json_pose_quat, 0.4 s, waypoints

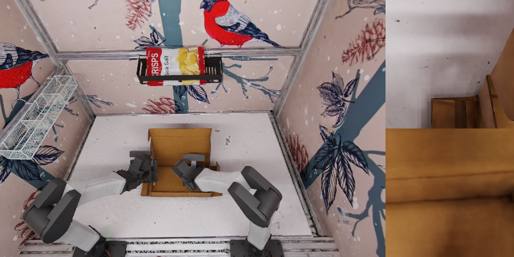R 282 -65 14, 63 -4 -78, -7 -100 -1, 41. L 310 159 21, 68 -2 -73, -2 -100 0, 70. Camera -127 -76 887, 65 1 -76, 0 -100 -2
{"right": {"position": [0.282, -0.065, 0.014], "rotation": [0.008, 0.942, -0.035, 0.335], "gripper": 0.041}, "left": {"position": [0.310, 0.159, 0.021], "rotation": [0.005, 0.930, -0.009, 0.368], "gripper": 0.070}}

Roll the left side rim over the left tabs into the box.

{"right": {"position": [0.276, -0.070, 0.008], "rotation": [0.021, 0.947, -0.032, 0.318], "gripper": 0.042}, "left": {"position": [0.307, 0.162, 0.014], "rotation": [0.004, 0.928, -0.015, 0.373]}}
